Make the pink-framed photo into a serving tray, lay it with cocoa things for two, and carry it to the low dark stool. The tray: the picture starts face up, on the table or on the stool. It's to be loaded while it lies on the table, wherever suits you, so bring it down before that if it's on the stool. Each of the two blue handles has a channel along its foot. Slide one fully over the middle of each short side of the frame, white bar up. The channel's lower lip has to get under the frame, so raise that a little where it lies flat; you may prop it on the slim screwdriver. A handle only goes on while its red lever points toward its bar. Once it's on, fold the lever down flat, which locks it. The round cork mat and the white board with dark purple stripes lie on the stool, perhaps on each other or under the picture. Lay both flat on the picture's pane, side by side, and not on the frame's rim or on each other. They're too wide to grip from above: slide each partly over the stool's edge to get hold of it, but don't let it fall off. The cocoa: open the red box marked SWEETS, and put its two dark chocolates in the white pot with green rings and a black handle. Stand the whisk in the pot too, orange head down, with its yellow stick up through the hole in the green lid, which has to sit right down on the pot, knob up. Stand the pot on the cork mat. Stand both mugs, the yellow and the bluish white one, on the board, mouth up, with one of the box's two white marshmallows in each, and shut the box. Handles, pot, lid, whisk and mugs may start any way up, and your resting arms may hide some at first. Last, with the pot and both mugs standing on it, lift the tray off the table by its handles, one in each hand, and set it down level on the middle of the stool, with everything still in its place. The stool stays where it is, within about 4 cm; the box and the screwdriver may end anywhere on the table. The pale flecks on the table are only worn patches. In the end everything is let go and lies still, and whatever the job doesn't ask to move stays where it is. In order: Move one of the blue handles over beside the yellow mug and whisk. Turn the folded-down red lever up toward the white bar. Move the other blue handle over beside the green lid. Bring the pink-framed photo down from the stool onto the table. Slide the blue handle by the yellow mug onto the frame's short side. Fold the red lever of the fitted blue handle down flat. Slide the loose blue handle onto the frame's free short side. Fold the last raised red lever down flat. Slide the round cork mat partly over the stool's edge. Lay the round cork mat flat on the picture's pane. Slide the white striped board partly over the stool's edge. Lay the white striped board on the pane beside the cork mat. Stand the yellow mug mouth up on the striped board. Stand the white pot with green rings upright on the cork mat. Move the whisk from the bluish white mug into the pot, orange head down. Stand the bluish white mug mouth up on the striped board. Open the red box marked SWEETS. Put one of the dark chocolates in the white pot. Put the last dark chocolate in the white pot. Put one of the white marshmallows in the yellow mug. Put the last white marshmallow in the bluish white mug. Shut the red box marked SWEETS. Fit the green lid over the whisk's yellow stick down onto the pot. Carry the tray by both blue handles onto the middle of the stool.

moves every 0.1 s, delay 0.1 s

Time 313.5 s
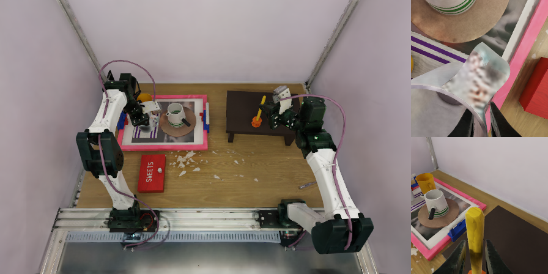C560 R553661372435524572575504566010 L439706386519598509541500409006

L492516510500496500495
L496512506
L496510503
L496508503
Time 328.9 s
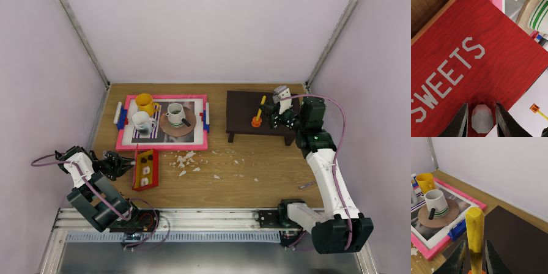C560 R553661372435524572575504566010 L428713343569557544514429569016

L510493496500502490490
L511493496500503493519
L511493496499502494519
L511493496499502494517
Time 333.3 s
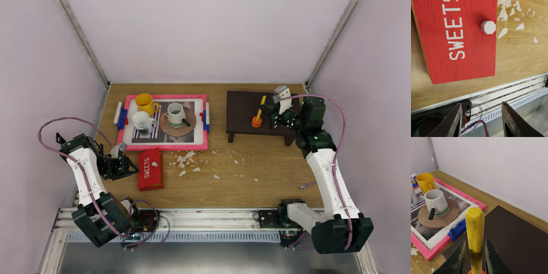C560 R553661372435524572575504566010 L436704328553585506585447500026

L493509502511538523495
L491509505511538522495
L491510507511538521500
L491510510511538521500
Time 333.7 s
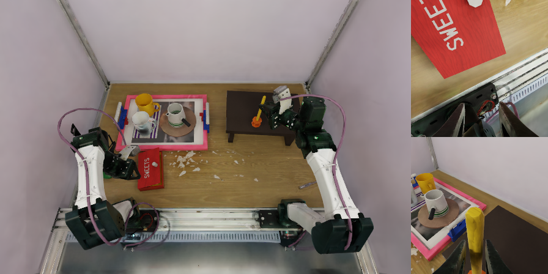C560 R553661372435524572575504566010 L438706324538592490585461465020

L491510512511538520500
L491509515511539520500
L491509518510538519500
L492510520510538518494
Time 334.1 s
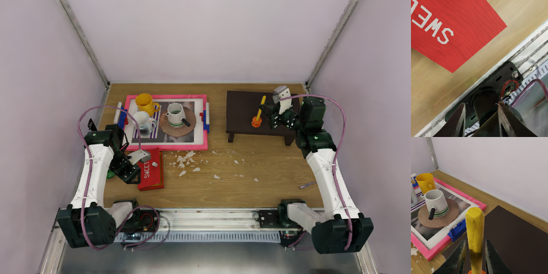C560 R553661372435524572575504566010 L438708320517596480569473433020

L494510521509538517494
L496508524510538517494
L499506527510538516500
L502504530511538515500
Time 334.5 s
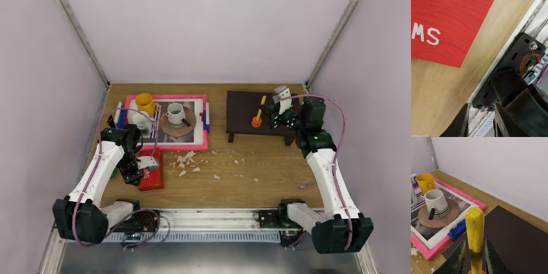C560 R553661372435524572575504566010 L438710318497597476545479413013

L504503531511537514500
L506503531510537513500
L508502531510537513500
L510502532509536513500
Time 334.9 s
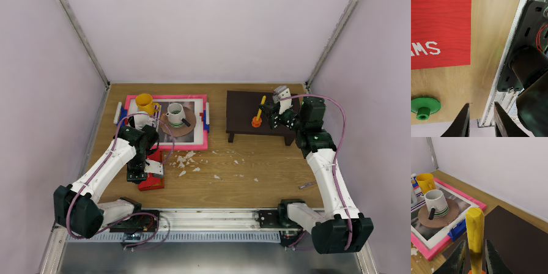C560 R553661372435524572575504566010 L438710320473595481507483402013

L511502531509536512500
L513502531509536512495
L514502530508536512495
L517502530508536512500
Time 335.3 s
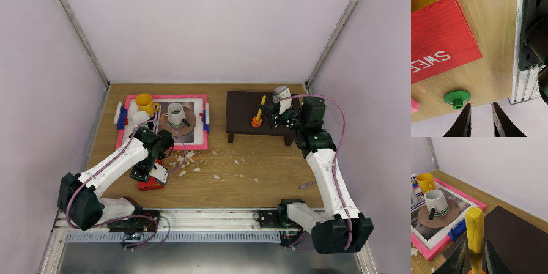C560 R553661372435524572575504566010 L439710322458590491478481404009

L518502530507535511500
L519502529507534511500
L521502528507534511500
L523503528506534511500
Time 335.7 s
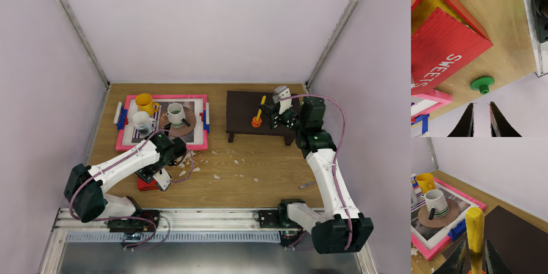C560 R553661372435524572575504566010 L441710325445584506451473417006

L525504527506534511500
L526505527506533511500
L528505526506532510500
L529508525505531510500
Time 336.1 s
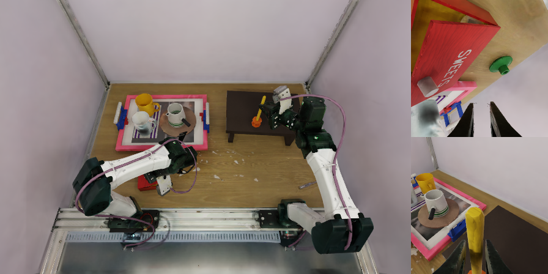C560 R553661372435524572575504566010 L444710328437575521432461438006

L531510524504530511500
L532513523504529511494
L533516522504527511494
L532521520503525511500
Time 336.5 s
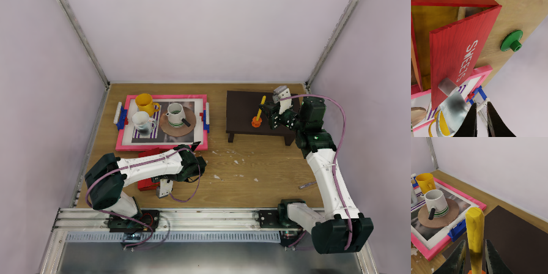C560 R553661372435524572575504566010 L447711330433565535426445461001

L532525519502523512500
L530530516501521513500
L529533514501521514500
L526533512501519512500
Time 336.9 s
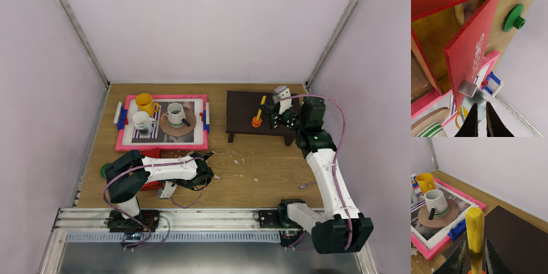C560 R553661372435524572575504566010 L451716332427551545436425481000

L524532510501518510500
L520527509502515506500
L517523508503512502500
L514519508504509497500
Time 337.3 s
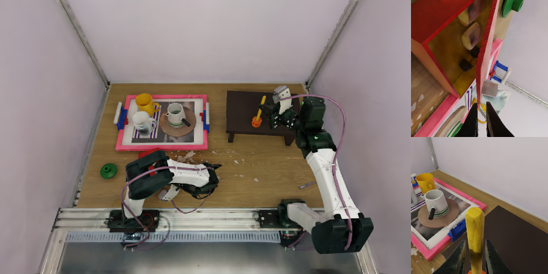C560 R553661372435524572575504566010 L453720333425542551447415492000

L513516507504507494500
L512514507505506493500
L511514507505505493500
L511514507505505493500
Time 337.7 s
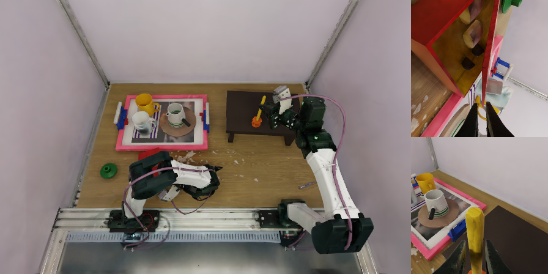C560 R553661372435524572575504566010 L454721333425540553449414494000

L511514506505505493500
L510514506504504493500
L508513504504503494500
L506510503503501494500
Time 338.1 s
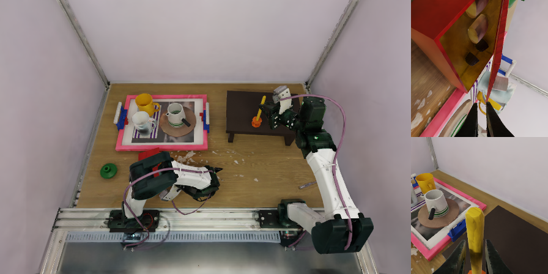C560 R553661372435524572575504566010 L455723334428541557447415494000

L505508502502500495500
L504505501501500496500
L502502500
hold
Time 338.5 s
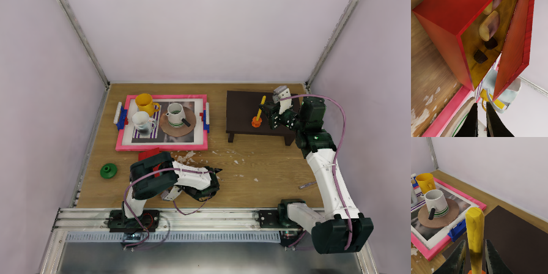C560 R553661372435524572575504566010 L457725335431542558444418493000

hold
L499499499
L499498499
L499498499
hold
L499499500
L499499499
L499499499
L497501500
L496503500500500500500
L489507501
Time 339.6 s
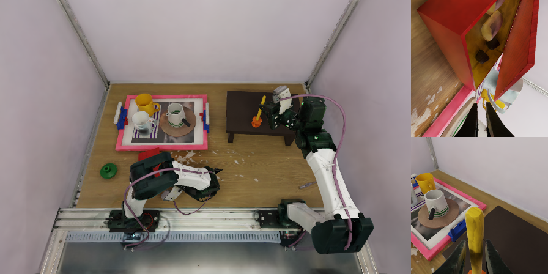C560 R553661372435524572575504566010 L456725335431542558444418493000

L485510502500500500500
L482510505
L483509509502499497500
L484501511504495492500
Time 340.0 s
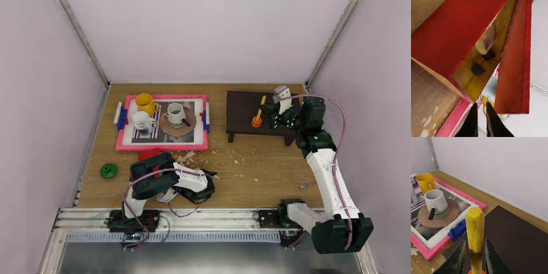C560 R553661372435524572575504566010 L451727334429540558448414496000

L485495510506492489500
L489485508509488484500
L490478505511485481500
L490475503512480478500
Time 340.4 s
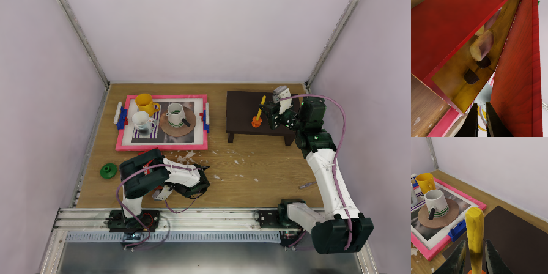C560 R553661372435524572575504566010 L446726336428544554442420488000

L487475500512477477500
L486475498511475477500
L486476497511474477500
L484478497510473477500
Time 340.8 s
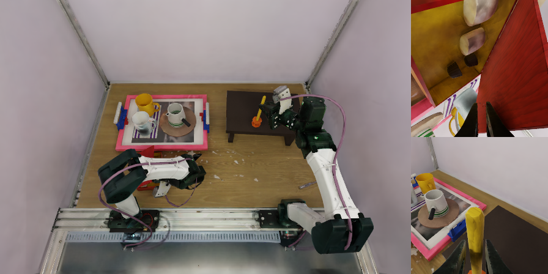C560 R553661372435524572575504566010 L443720336430555545430438465000

L483480496510472477500
L482482496510472477500
L482484496509472477500
L482486497509471478500
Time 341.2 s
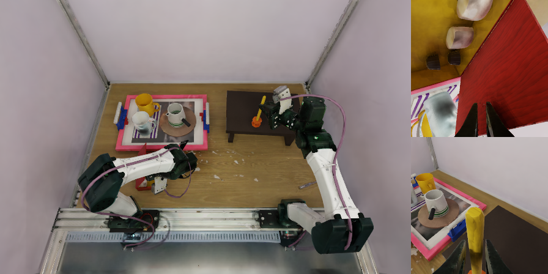C560 R553661372435524572575504566010 L437715335432565533430456443000

L482488497508471478500
L482490498508471479500
L482492498508471480500
L483494499508473482500
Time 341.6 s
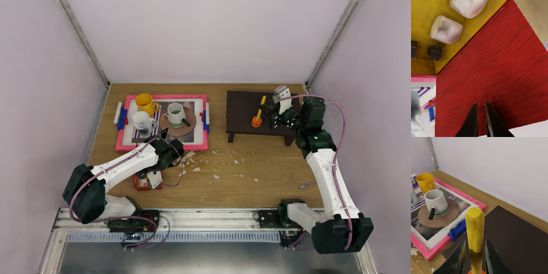C560 R553661372435524572575504566010 L431713334436574521441470425000

L486495501508476484500
L491496502507482487500
L496496505507486489500
L502497506506491491500
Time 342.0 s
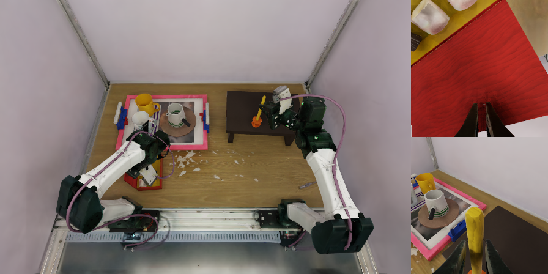C560 R553661372435524572575504566010 L425712332441580510456478413000

L505497508506494493500
L510497508506494494500
L513496508506494494500
L521495510506495495500
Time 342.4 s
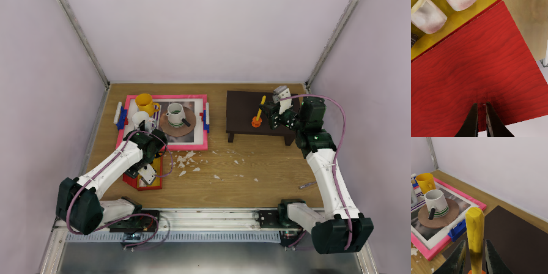C560 R553661372435524572575504566010 L425712331442581508459479411000

L527495511505496495500
L528496512504497496500
L523497510504496495500
L515497508504495495500
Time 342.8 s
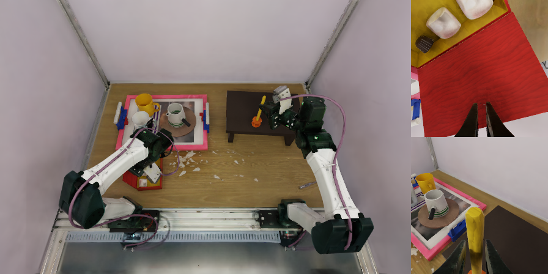C560 R553661372435524572575504566010 L430711333443581509458480411000

L510497506504495495500
L508497506504496496500
L508498506504496496500
L508498507504497496500
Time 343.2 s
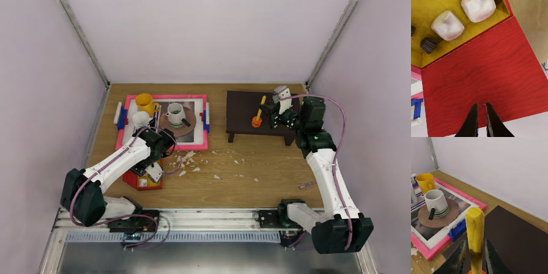C560 R553661372435524572575504566010 L431711333443582509459481411000

L508498507504497496500
L508498507503497496500
L506500505502498497500
L504501503
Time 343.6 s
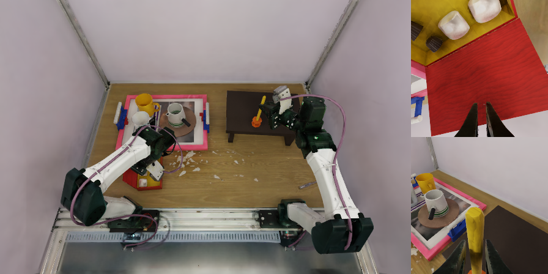C560 R553661372435524572575504566010 L433710334445583509461484410000

L502501502
L501501502
L501501502
hold
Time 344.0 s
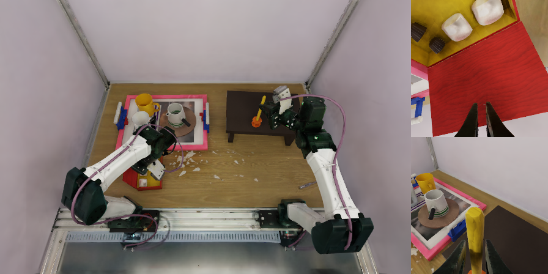C560 R553661372435524572575504566010 L433710335445583509461485409000

hold
hold
hold
hold
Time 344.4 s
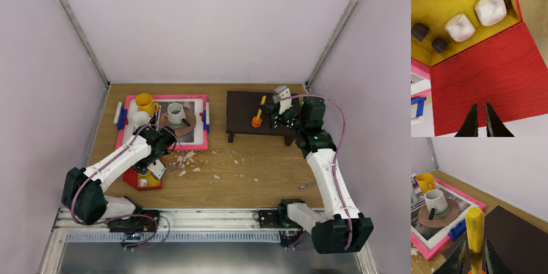C560 R553661372435524572575504566010 L434710335446583510461485409000

L504502503502496495514
L508504507504492489508
L512505518509483479517
L515505527513476472508
L516509537517470466520
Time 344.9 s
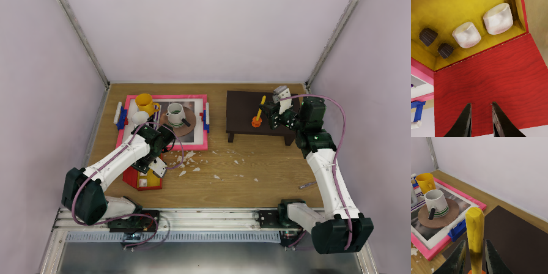C560 R553661372435524572575504566010 L436712338456589507471493405017

L519514542520469463512
L515525536518470466513
L511536528515472469506
L508536515509479477506
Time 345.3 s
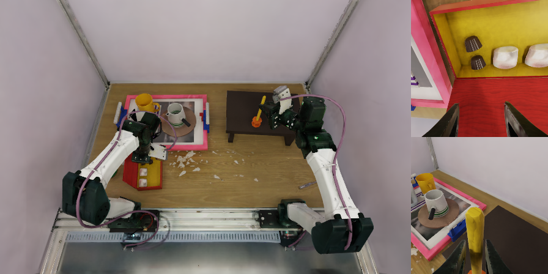C560 R553661372435524572575504566010 L438718349480597511503512401034

L507528511507484482500
L508513511507491488500
L507506509506495492500
L505503505504497495500
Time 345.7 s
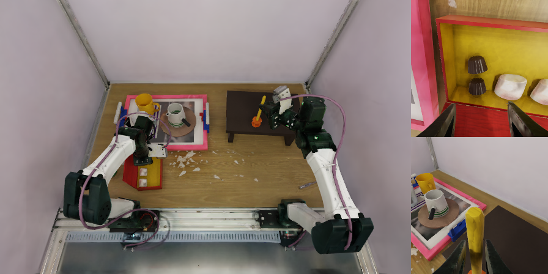C560 R553661372435524572575504566010 L439724350490599512515514402036

L503502503503498496500
L502502501502498497500
L501502500501498497500
hold
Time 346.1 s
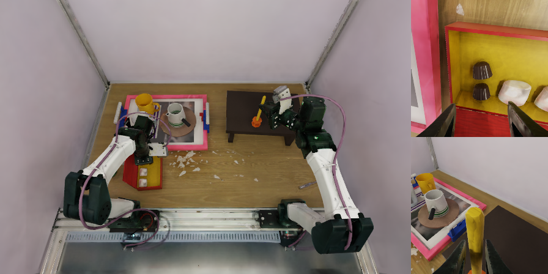C560 R553661372435524572575504566010 L440725351492599514517515403036

hold
hold
hold
hold
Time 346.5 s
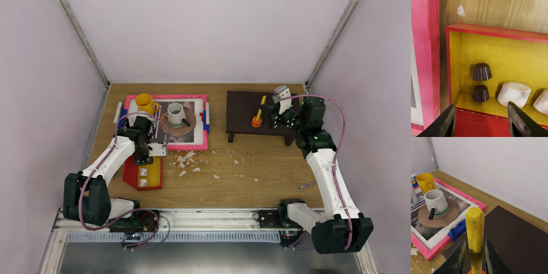C560 R553661372435524572575504566010 L440724352494599515519516403036

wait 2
L501504503502498500500
L503507507504495499500
L502514508504493499500
L502519509504491499500
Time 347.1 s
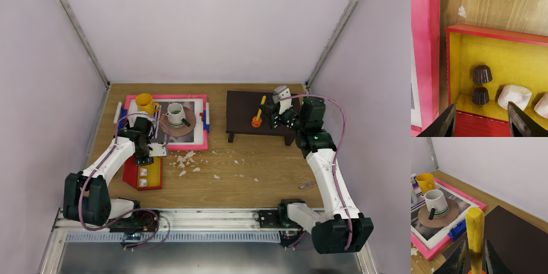C560 R553661372435524572575504566010 L440726352494599516521517404036

L500523508502491500500
L500527507501492500500
L499526507500494501500
L499523507500496501500
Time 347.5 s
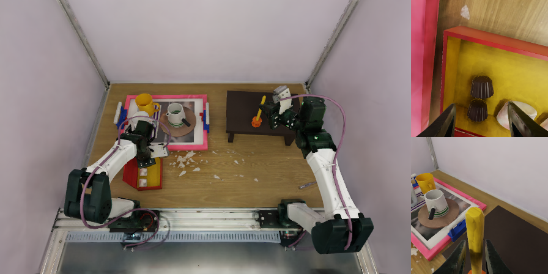C560 R553661372435524572575504566010 L440732353494598516529517406036

L498519507
L498517506500499502500
L498514504
L498511503
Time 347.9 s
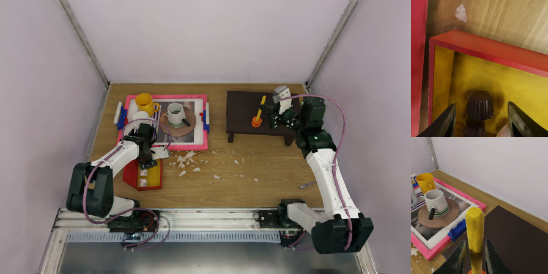C560 R553661372435524572575504566010 L441737354494599516531517407036

L498507503
L498506502
L498505501
L498505500498500503500
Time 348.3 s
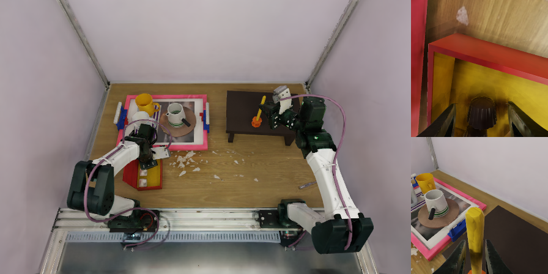C560 R553661372435524572575504566010 L441739355495598517531518407036

L497505499498500503495
L497505499498500503495
L497503500499500502490
L498501500499500501490
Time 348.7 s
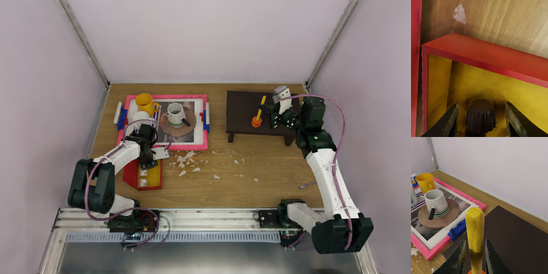C560 R553661372435524572575504566010 L440740354493599515531517407030

L499500501500500501490
L500500501500500501490
L500500501500501500490
L499500501500500500495
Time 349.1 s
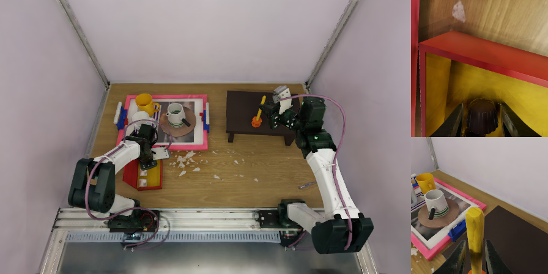C560 R553661372435524572575504566010 L440740354493599515531517407024

L499500501500500500495
L500500500500501500495
L500500500500501500505
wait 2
L500498498499500501500
L500496495498500501500
L499491494
L498485493
L498477492497499501500
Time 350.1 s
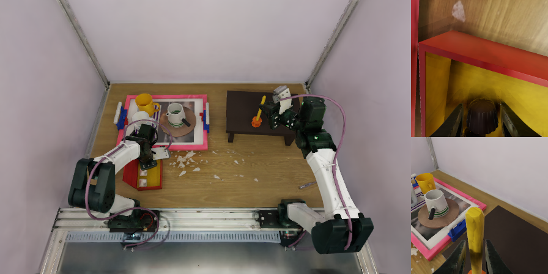C560 R553661372435524572575504566010 L440740353492599514531516406023

L499470492498498500500
L503458499502492498500
L505452504504487497500
L512448517507476494500
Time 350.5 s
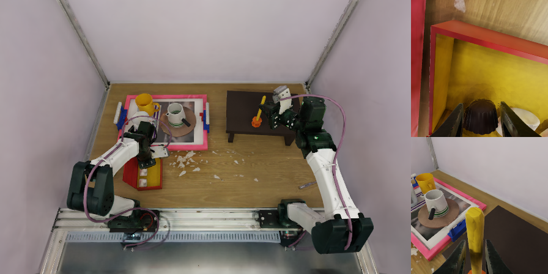C560 R553661372435524572575504566010 L439734353491599513534515407023

L518448527509469492500
L523453535510461490500
L525460538510456489500
L525467541510452488500
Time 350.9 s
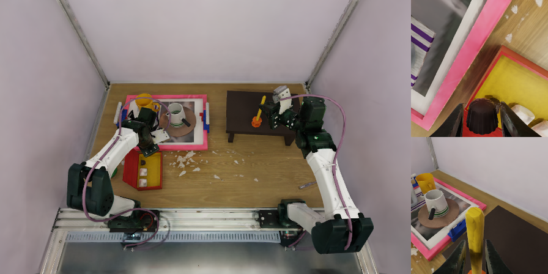C560 R553661372435524572575504566010 L444719364494598521557521421023

L525468543511450488500
L525469546512449487500
L525471548513448487500
L525476547514449487500
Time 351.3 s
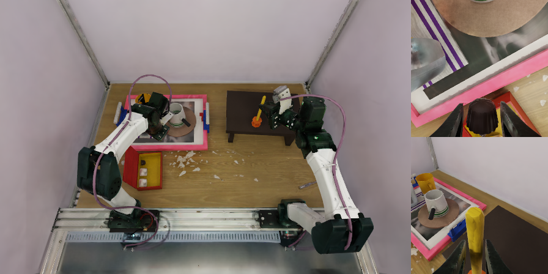C560 R553661372435524572575504566010 L451711380493596528587520454024

L525479546513450488500
L523484541513454489500
L520486537512458490500
L516489531511461491500
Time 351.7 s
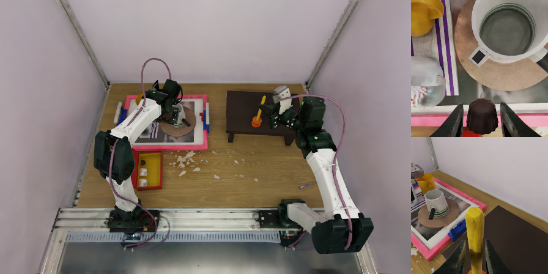C560 R553661372435524572575504566010 L458707396489593534599513496024

L514489529510464492500
L514488529510468492500
L514487527510472493500
L511486520508478495500
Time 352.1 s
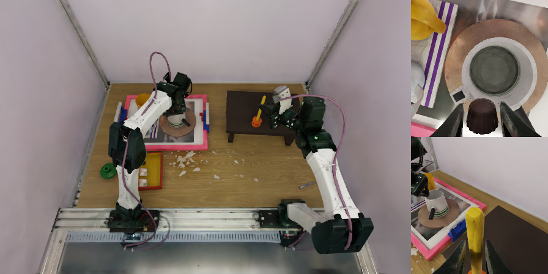C560 R553661372435524572575504566010 L462707406485591538596505528024

L509486514507484496500
L504487505505489498500
L501488500503493499500
L500489498503496500500
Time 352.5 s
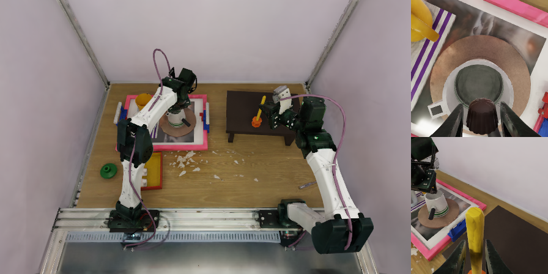C560 R553661372435524572575504566010 L465706411483590540591499542024

L501489499503497500500
L501490499502498501500
L501490499
L501491500
